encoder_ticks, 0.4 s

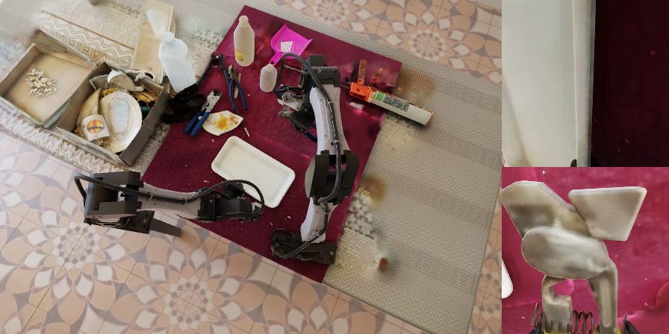R joints 10 116 110 -85 0 -50, 375 -242 148, -1 0 -100, 87 -50 -1, 48. L joints -80 111 58 -13 -34 41, 165 -69 21, 62 -25 -75, -69 29 -67, 5. Camera -49 -138 1015, 28 4 -96, 17 -99 0
2164,3365,3296,1084,2049,1484,48,1138,3305,2712,1900,1664,2514,5

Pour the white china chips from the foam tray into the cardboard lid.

2164,3365,3296,1084,2049,1484,5,1139,3300,2712,1893,1663,2521,30
